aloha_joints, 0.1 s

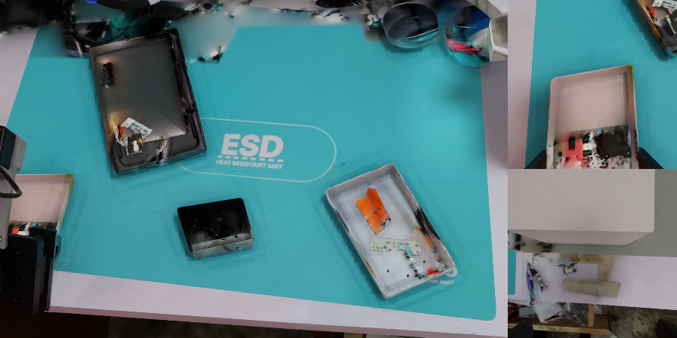R joints -14 77 98 -84 -7 -12, 276 -355 316, 46 2 -89, 0 -100 -2, 92. L joints -7 72 17 3 -3 3, 276 293 23, 61 -2 -79, -12 -99 -8, 60. Camera -2 -6 703, 45 12 -88, 6 -99 -11
[-0.121, 1.259, 0.305, 0.046, -0.047, 0.048, 0.66, -0.241, 1.344, 1.716, -1.469, -0.114, -0.204, 1.00]

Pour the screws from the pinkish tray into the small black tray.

[-0.095, 1.289, 0.292, 0.114, 0.049, 0.058, 0.54, -0.241, 1.344, 1.716, -1.469, -0.114, -0.204, 1.00]
